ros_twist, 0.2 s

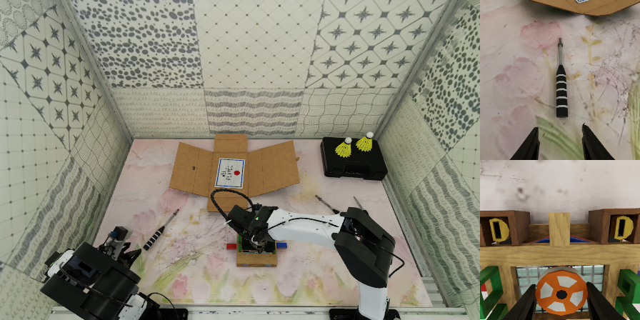R 221 -3 38, 20 0 -98, -1 -100 0, 49. L 192 398 71, 68 -40 -62, -50 -86 0, 42. Camera -109 49 882, 64 1 -77, 0 -100 0

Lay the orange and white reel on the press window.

right_twist: {linear: {x: -0.001, y: -0.006, z: -0.003}, angular: {x: -0.01, y: -0.01, z: 0.00}}
right_gripper: {position: 0.045}
left_twist: {linear: {x: 0.000, y: 0.000, z: 0.000}, angular: {x: 0.00, y: 0.00, z: 0.00}}
left_gripper: {position: 0.042}
